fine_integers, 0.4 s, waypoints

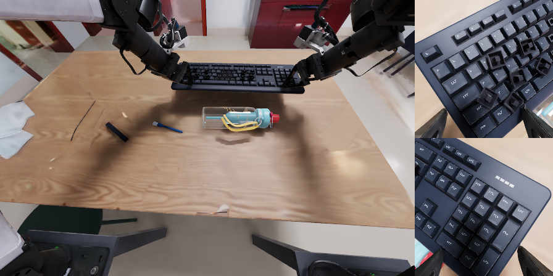R 493 -262 105, 34 38 -86, 54 -83 -15, 87. L 499 110 106, 33 -41 -85, -57 -80 16, 87. Camera 104 -13 388, 51 6 -86, 6 -100 -3
49279,-26153,10511,-26826,-7321,-6406,8657,49873,11043,10605,26446,-7778,6452,8653

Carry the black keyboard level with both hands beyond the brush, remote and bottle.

50018,-22333,7084,-25138,-8285,-6705,8580,49876,6776,7383,24752,-8922,6432,8588
